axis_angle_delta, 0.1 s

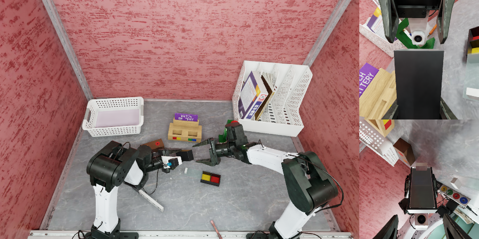R 318 -22 124, 7 91 -41, -74 -23 -63, 64. L 337 52 70, 42 -89 -18, -75 -23 -62, 44. Camera -128 71 884, 64 -2 -77, 0 -100 2

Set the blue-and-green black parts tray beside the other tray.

right position: 0.5 1.1 -0.6; rotation: -0.62 -0.12 -0.78 0.6; gripper: 6.5
left position: 0.0 0.0 0.0; rotation: -0.37 -0.93 0.00 0.1; gripper: 0.0
